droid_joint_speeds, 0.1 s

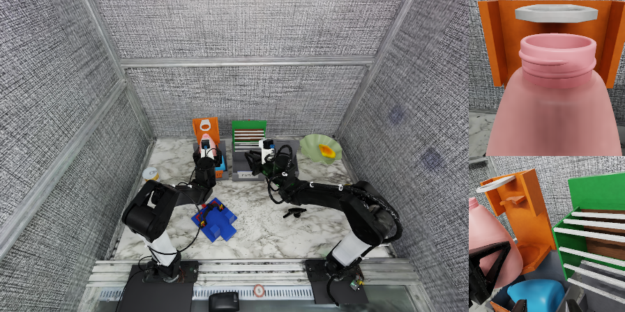R joints 37 94 48 44 -3 16, 390 -1 244, 77 63 -4, 61 -76 -25, 25. L joints -26 97 42 54 -33 0, 449 183 220, 99 11 -2, 11 -99 -1, 73. Camera -156 56 856, 66 1 -75, -1 -100 -2

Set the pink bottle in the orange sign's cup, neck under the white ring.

[0.00, 0.00, 0.00, 0.00, 0.00, 0.00, 0.72, 0.01, -0.01, -0.01, 0.00, 0.01, 0.00, 0.66]
